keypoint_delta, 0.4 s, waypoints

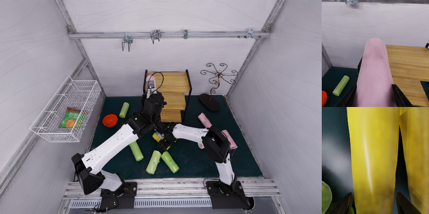R 30 858 396, -10 99 11, 71 -1 70, 64. L -49 462 495, -10 12 99, 99 -3 10, 45. Camera 892, -1 76 65, 100 1 0

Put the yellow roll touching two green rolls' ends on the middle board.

R496516505498498506492499499 L502503567468499496556496507
